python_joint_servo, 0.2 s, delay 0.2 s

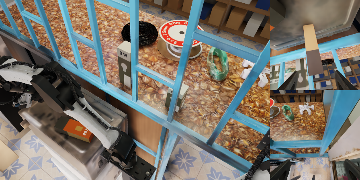R joints -42 39 65 -67 -33 -26, 188 -218 325, 83 -2 -55, -2 -100 0, 94. L joints 99 136 122 -86 37 -60, 37 607 123, 62 -3 -78, 26 95 16, 66. Camera -231 -22 828, 52 36 -78, 57 -82 0
right.servo_j([-0.741, 0.685, 1.133, -1.174, -0.582, -0.450])
right.gripper.move(0.094)
left.servo_j([1.721, 2.366, 2.133, -1.501, 0.654, -1.043])
left.gripper.move(0.066)

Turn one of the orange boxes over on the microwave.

left.servo_j([1.700, 2.477, 2.232, -1.585, 0.613, -1.137])
